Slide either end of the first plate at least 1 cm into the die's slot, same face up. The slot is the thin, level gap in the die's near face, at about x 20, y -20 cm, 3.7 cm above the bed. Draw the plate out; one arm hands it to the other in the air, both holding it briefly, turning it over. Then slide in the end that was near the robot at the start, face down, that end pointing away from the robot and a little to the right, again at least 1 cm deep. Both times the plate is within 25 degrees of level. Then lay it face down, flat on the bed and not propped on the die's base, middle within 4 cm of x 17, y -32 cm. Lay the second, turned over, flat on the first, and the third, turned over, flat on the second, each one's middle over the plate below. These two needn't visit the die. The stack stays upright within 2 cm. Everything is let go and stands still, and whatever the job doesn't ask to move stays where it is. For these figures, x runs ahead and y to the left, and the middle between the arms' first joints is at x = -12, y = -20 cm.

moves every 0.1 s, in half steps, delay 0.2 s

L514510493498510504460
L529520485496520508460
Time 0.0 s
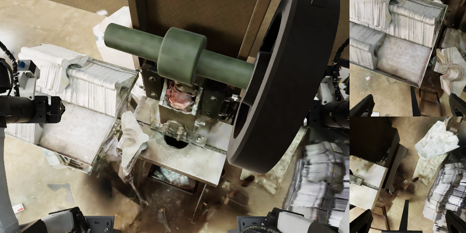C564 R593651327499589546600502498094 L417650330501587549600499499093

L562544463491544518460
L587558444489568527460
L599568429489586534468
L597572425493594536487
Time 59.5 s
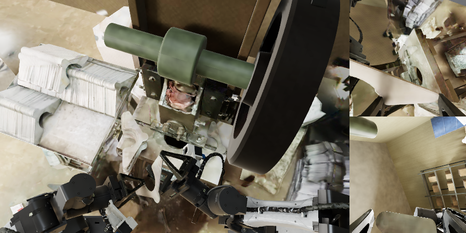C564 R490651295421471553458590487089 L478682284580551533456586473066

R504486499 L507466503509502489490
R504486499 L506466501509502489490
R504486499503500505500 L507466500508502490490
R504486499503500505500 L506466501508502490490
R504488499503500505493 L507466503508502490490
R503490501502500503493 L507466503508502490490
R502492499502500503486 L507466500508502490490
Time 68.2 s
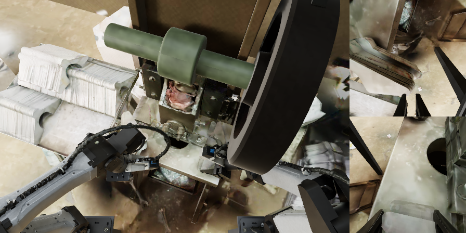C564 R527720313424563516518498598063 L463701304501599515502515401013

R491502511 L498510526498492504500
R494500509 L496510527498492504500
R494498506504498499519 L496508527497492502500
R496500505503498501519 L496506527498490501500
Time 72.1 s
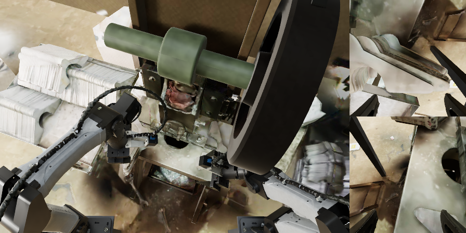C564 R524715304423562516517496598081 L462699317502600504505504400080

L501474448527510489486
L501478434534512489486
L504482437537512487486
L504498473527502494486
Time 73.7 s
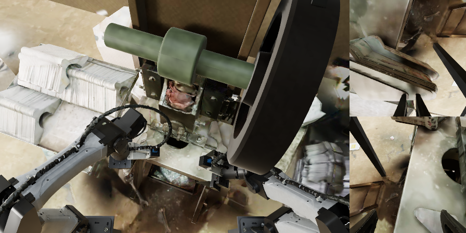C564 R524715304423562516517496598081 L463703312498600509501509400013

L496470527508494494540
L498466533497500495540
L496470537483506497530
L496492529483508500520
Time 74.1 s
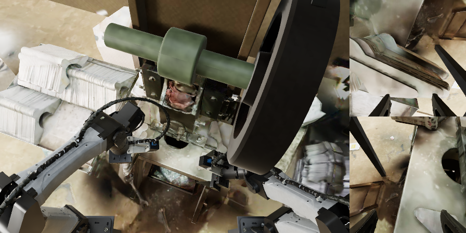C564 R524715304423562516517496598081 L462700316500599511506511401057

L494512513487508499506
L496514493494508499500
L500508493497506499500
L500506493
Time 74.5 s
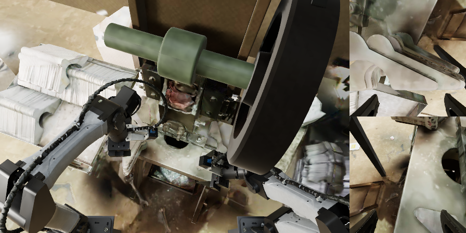C564 R524715304423562516517496598081 L462698323501600505504505400082

L498506494
L498506494
L498506494
L498506494
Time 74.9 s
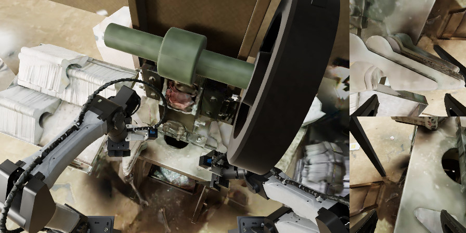C564 R524715304423562516517496598081 L462698322502600505503505400082

L498508494
L498506494
L498506494
L499506496
L499506496
L499506496
L499504496
L499504496
L501504497
L501504497
L501504497
L501504497
L501502497
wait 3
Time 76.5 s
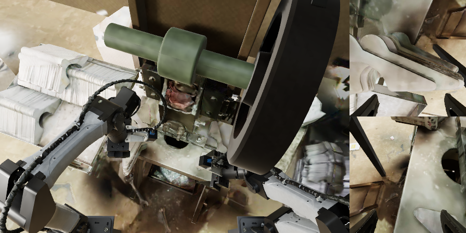C564 R524715304423562516517496598081 L461699322501600504503504400082

L503502501501498494500
L504502499500494493500
L504508502498494494500
L503512508497492495500
L501518509494494499500
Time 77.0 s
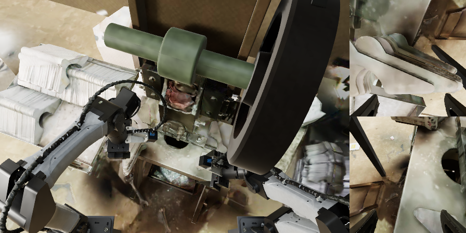C564 R524715304423562516517496598081 L462700321502600503503503400082

L500526507492494503500
L501524504492496503500
L502518506494496502500
L502510506
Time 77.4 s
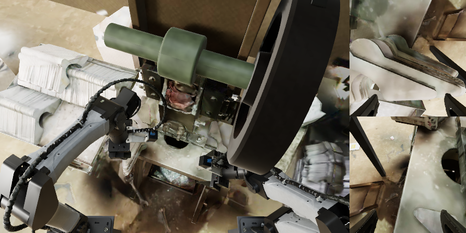C564 R524715304423562516517496598081 L462702321502600499504499400082

L502508506
L500508507
L502508506
L502506506
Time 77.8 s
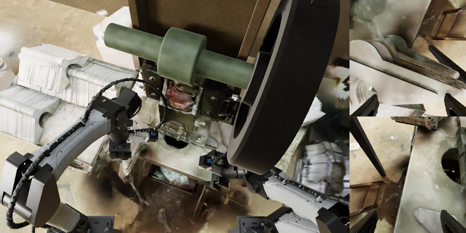C564 R524715304423562516517496598081 L462703321502600498504498400082

L502506506
L502506506
L502506506
L502506506
L502506506
L502506506
L501506504
L499506503
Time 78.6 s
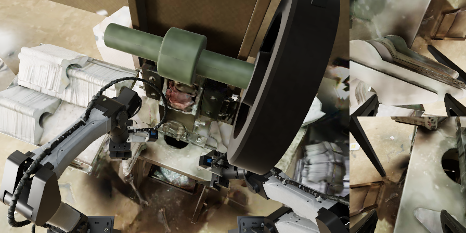C564 R524715304423562516517496598081 L462703321502600497504497400082

L499506503
L499506503
L499504503
L499506503
L499506503
L499504503
L499504503
L501504504
L499504503
L499504503
L499504503503500501493
L499504503503500501493
L501504504503500501486
L500504507504500502486
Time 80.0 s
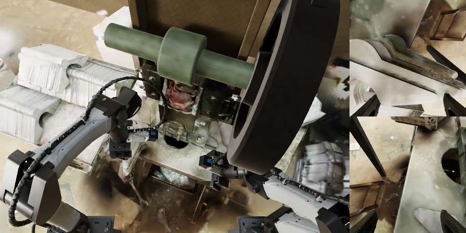C564 R524715304423562516517496598081 L462704321502600496505496400078

L499504510506500501486
L499504513507500503486
L499504513507500503493
L499504513507500503493
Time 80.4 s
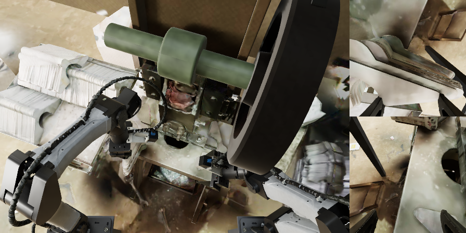C564 R524715304423562516517496598081 L462704320502600495505494400066

R493498497498506504508 L499496513507500503493
R487494494494514506508 L499488513507500503490
R469480490485532520500 L500466507507500500490
R459474486474548529500 L501444504509502499490
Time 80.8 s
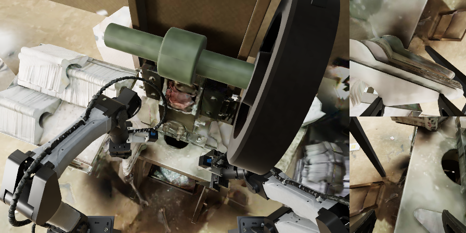C564 R523714304423561516517496598087 L462704320502600494505494400066

R449454489461560546500 L502418477522512486490
R443432502452570558500 L499398445532520476490
R446410510441576573500 L500392411548536463490
R453398510432576585500 L510398397560550453490
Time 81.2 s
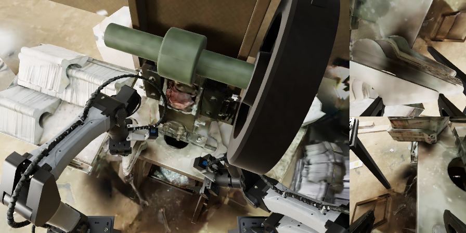C564 R515709299418553522532509594089 L462699321504600500505500400066

R470394508421572594500 L527412407566562451490
R482392505414568601500 L540418427572566449490
R495386503411558608500 L553416445575568450490
R504382502410550613500 L556412450579568449490
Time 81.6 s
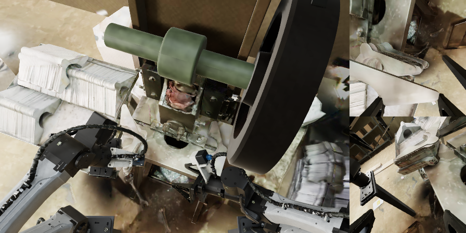C564 R506696296411531535546551573089 L461686304527593524487528405066

R504366502409538616500 L560414450581570453490
R501352497410526621500 L566418448582574454490
R493340493416514619500 L575442450579576459490
R484326491422506617500 L580462454576576466490
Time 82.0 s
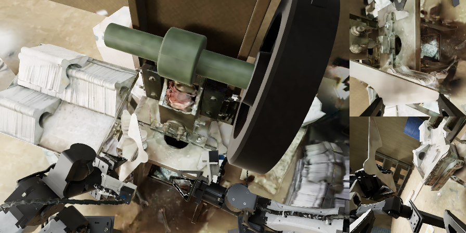C564 R502680292411503545520592534089 L467678294557572540470563429066

R487354499438502595500 L569472463563564472490
R497392502451500571500 L559466473553550474490
R507444510469502543500 L541452489541530475490
R508480509481502522500 L528446495530518477490
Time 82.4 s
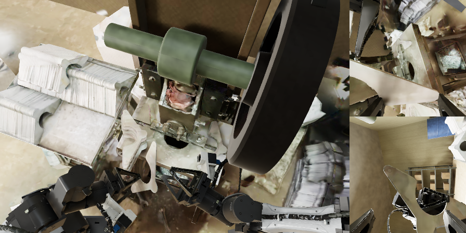C564 R497656289417475549471596500089 L476681286576557532456581460066

R507498510488504511500 L514458496522512486490
R503502508493504504500 L506474494513508494490
R502504506495502503500 L503478493511508495490
R501502504 L504478495510506493490
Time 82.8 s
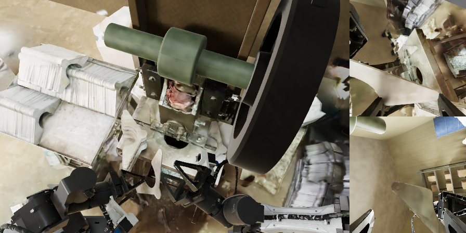C564 R498651289421469552459591491089 L479681286579552531456585470066

R501502504 L504476495510506493490
R501504504 L504474495509506492490
R501504504 L504474495509506492490
R501504504 L504474495509506492490
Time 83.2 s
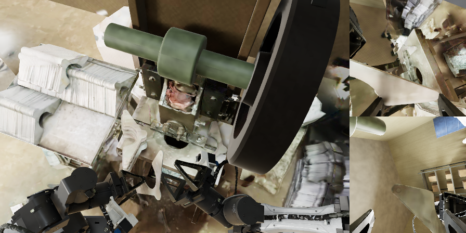C564 R498651289421469553458590490089 L479681286579553531455584471066

R501504504 L504474495509506492490
R501504504 L504474495509506492490
R501504504 L506474494509506492490
R502502503 L504474492509506492490
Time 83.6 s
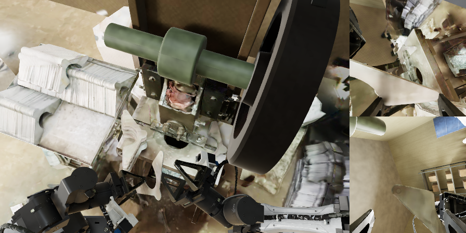C564 R498651289421469553458590490089 L479681286579553531454584472066

L504474495509506492490
L502474496509504492490
L504474495509504492490
L504474495508504490490
L502474496508504490490
R494498506 L502472496508504490490
R486496512 L504474495509504492490
R470490520498498501500 L504474495509504492490
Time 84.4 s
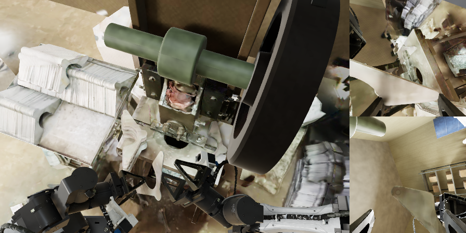C564 R498651290421469553458590490089 L479681286579553530454584472066

R458480528498494504500 L504474495509504492490
R459478525498492504500 L502474496509504492490
R464484515499490503500 L502474496508504490490
R475494502500490500500 L502474496509504492490
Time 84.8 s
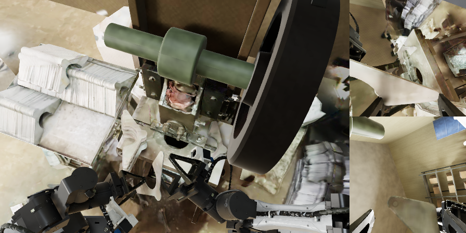C564 R494650294422469555457589489089 L479681286579553530454584472066

R482498495499492498500 L504474495509504492490
R488496493502492499500 L504474495509504492490
R491496494502494499500 L502474496509504492490
R491496494502494499500 L502474496509504492490
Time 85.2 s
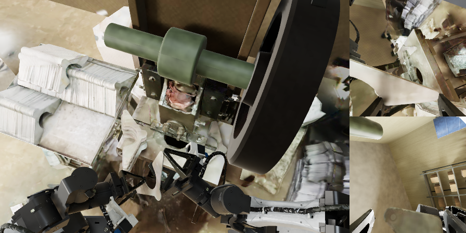C564 R492649296422469554456589488089 L479681286579553530454584472066

R491496494502494499500 L502474496509504492490
R491496494502494499500 L502474496509504492490
R491496494502494499500 L502474496509504492490
R491496494 L502474496507504493490
R492496496 L503476498506502491490
R493498497 L503480498504502492490
R494502499 L503480498503502493490
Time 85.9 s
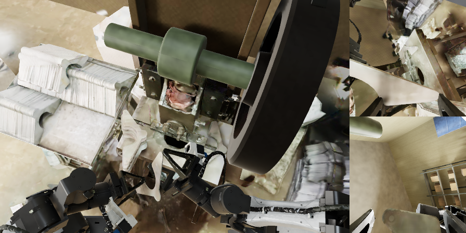C564 R491648295421468552456589487089 L479681285580552531455585474066

R497502499 L503482498504502495490
R498504501 L504484499504502495490
R498504501 L504484499504502495490
L504484499504502495490
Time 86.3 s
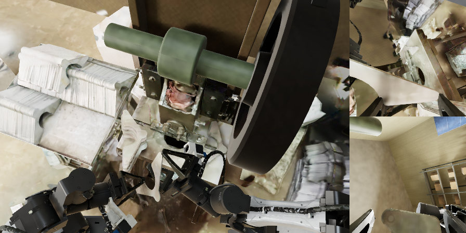C564 R491648295420468551456589487089 L479680285580551531455586474066

L504484499504502495490
L504484499504502495490
L504484499504502495490
L504484499
L504484499
L503486501
L503490501
L500494500
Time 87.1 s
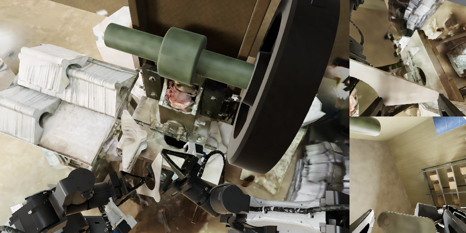C564 R490648295420469551457589487089 L479679285581550531456586475066

L501494502
L501496502
L501496502
hold
L500496500
hold
L501496502
L499496503
L499496503
L499496503
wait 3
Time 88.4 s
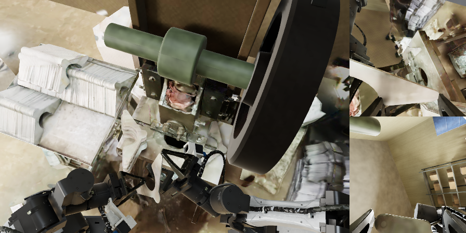C564 R490648295420469551457589487089 L480678285582549530456587476066

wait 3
R501496497
R501492497502502499500
R501488494503504498500
R503486493506506498500
R507488496506506498500
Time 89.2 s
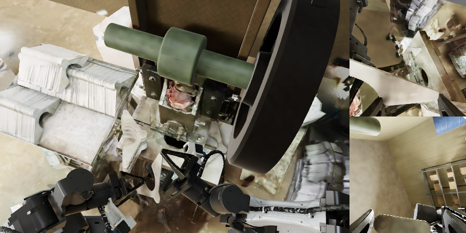C564 R490648295420469551457589487089 L480678285582549530457587477066

R505494497503504498500
R505494497
R505496497
R505496497
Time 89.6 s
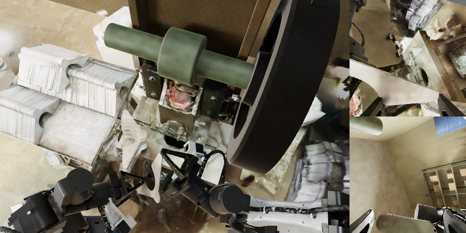C564 R490647295420469552457590489089 L480678285582549530457587476066

R503496498
R503496498
R503496498
R503494498
R505494497
R502494496
R502496496
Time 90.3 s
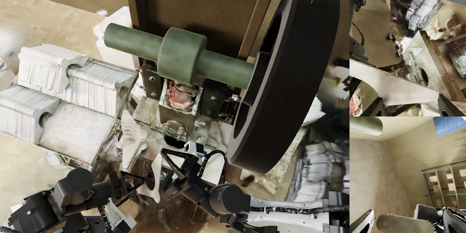C564 R491647295421469552458590489089 L480678285582549530457587476066

R502498496
hold
hold
hold
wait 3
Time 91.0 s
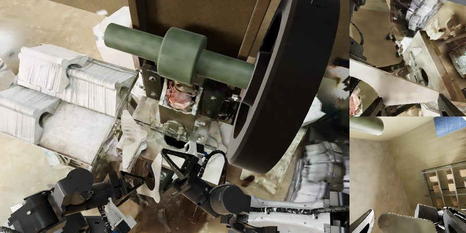C564 R491646295421469552458590490089 L480678285582549530457587476066

hold
hold
hold
R499500498
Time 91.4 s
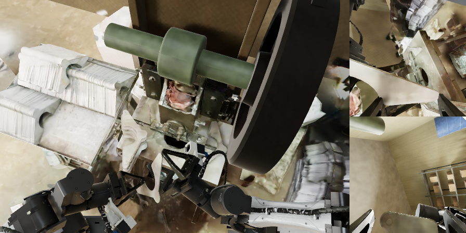C564 R491646294421468553458590490089 L480678285582549530457587476066

R497498495
R498496494
R499496498
R501496502
R501496502
R499496503
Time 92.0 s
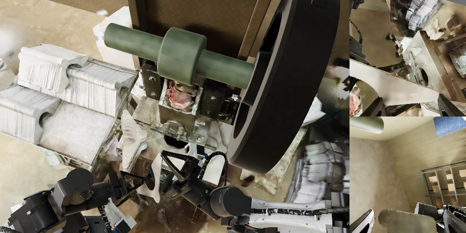C564 R491646294421469553458590490089 L480678285582549530457587476066

R499496503
R499496503
R498496501
R499496503
R499496503
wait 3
R501498502501500502493
R500498500500498500493
R500500500500498500486
R499500498500498500486
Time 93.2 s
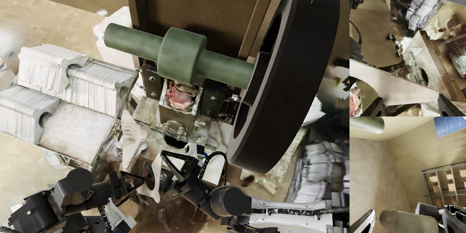C564 R491646294421469553458590490084 L480678285582549530457587476066

R499500498500498500486
R501498497501498502486
R499498498499498503486
R499498496496496505486
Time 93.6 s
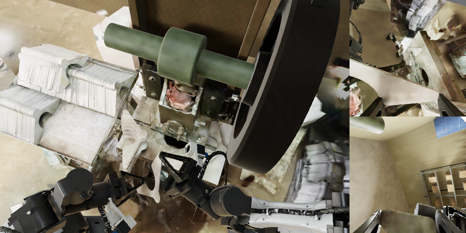C564 R491646294421469553459591492067 L480678285582549530457587476066

R498496494494494506486
R498496494494494506493
R498496494494494506493
R498496494494494506493
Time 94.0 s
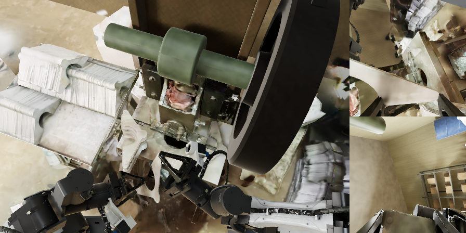C564 R491646295421470553460592493063 L479678284582549530457587475066

R498496494494494506490
R498496494494494506490
R498498494494494506490
R498498494496494505490
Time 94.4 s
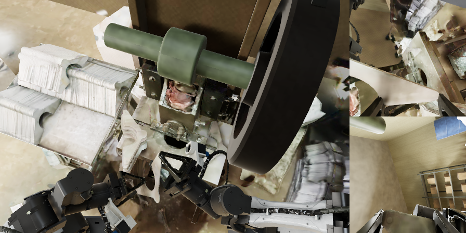C564 R491646295421470553460592493063 L479678284582549530457587475066

R498498494496494505490
R498498494496494505490
R498498494496494505490
R498498494496494505490
R498498494496494505490
R498498494496494505490
R498498494496494505490
R499498496496494505490
R499498496496496505490 L500500500502500499524
R498498494496496505490 L500500500502500499524
R499498496 L501502497496500501516
R504500507508508494490 L496514491485498503500
